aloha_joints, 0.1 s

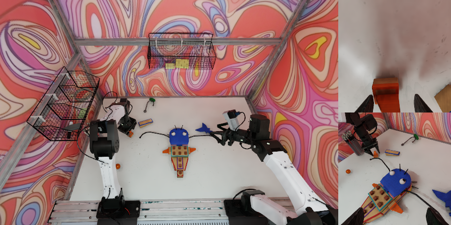R joints 4 60 49 -24 -45 -9, 287 -161 255, 52 76 -39, 72 -63 -27, 76. L joints 1 124 96 -59 2 -60, 425 307 31, 4 -4 -100, 87 -49 5, 50. Camera -116 69 891, 63 -1 -78, -1 -100 0
[0.020, 2.172, 1.676, -1.028, 0.037, -1.040, 0.54, 0.076, 1.040, 0.858, -0.413, -0.794, -0.158, 0.82]

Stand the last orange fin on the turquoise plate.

[0.014, 2.187, 1.659, -1.034, -0.004, -1.053, 0.55, 0.076, 1.040, 0.858, -0.413, -0.794, -0.158, 0.83]
